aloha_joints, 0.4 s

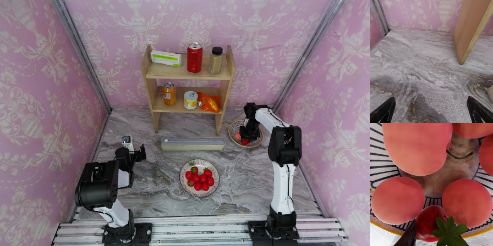R joints 2 132 110 -69 -1 12, 441 -290 46, -2 1 -100, -18 -98 0, 37. L joints 6 94 20 53 4 -2, 385 333 81, 93 3 -36, 5 -100 5, 94. Camera -135 73 885, 65 -1 -76, -2 -100 0
[0.098, 1.645, 0.342, 0.930, 0.069, -0.032, 1.00, 0.040, 2.300, 1.913, -1.202, -0.009, 0.210, 0.39]

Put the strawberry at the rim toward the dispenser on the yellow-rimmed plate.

[0.098, 1.645, 0.342, 0.930, 0.069, -0.032, 1.00, 0.040, 2.301, 1.913, -1.201, -0.009, 0.210, 0.55]
